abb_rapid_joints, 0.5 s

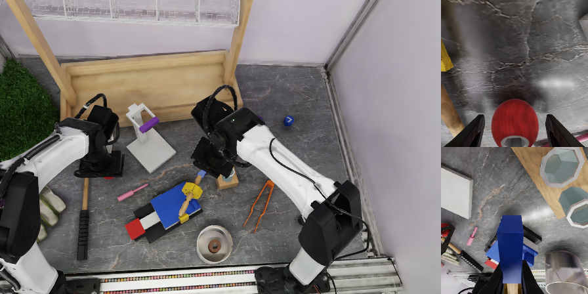R joints 36 105 90 -68 -13 62, 282 -62 135, -2 26 -96, -46 -86 -22, 18. L joints -16 108 70 -51 0 -15, 319 212 22, -1 0 -100, 0 -100 0, 64. Camera 5 -6 865, 42 -13 -90, -6 -99 11
T_ROB_R: MoveAbsJ [35.6,104.6,90.2,-68.1,-13.4,61.9], vmax, fine, tool0;
T_ROB_R: g_MoveTo 17.6;
T_ROB_L: MoveAbsJ [-16.2,108.1,70.3,-51.4,0.4,-15.2], vmax, fine, tool0;
T_ROB_L: g_MoveTo 63.7;

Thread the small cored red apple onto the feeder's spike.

T_ROB_R: g_MoveTo 0.0;
T_ROB_L: MoveAbsJ [-16.3,108.0,70.1,-50.1,0.1,-15.4], vmax, fine, tool0;
T_ROB_L: g_MoveTo 58.8;
